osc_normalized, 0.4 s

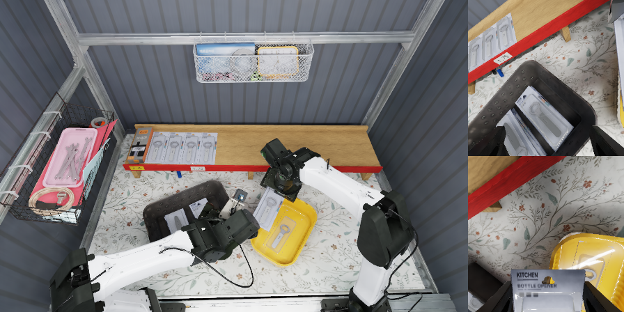R 351 -98 132, 26 4 -97, -48 -86 -16, 67. L 243 83 181, 76 -1 -64, -33 -87 -38, 88. Camera -107 54 902, 62 -1 -78, -2 -100 -1

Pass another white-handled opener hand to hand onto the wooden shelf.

[0.028, 0.267, 0.016, 0.087, -0.070, 0.076, -0.17, -0.199, -0.060, -0.044, 0.011, -0.018, -0.044, -0.91]
